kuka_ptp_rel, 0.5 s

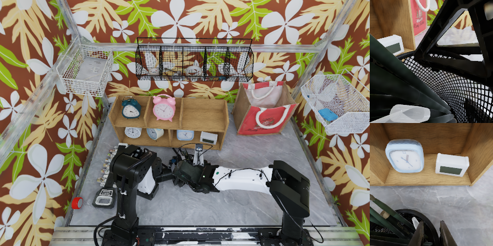R joints 65 110 72 -23 53 55, 297 29 100, 84 -6 -55, -7 -100 1, 20. L joints -20 117 20 81 48 12, 282 66 47, 34 -92 -19, -94 -35 1, 83. Camera -124 97 872, 64 -1 -77, 0 -100 1

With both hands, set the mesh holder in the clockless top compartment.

R: PTP_REL {A1 0.07, A2 -0.17, A3 -0.38, A4 0.94, A5 0.09, A6 -0.01}
R: GRIP(2.1)
L: PTP_REL {A1 -0.01, A2 0.00, A3 0.00, A4 -0.06, A5 -0.02, A6 0.28}
L: GRIP(77.5)
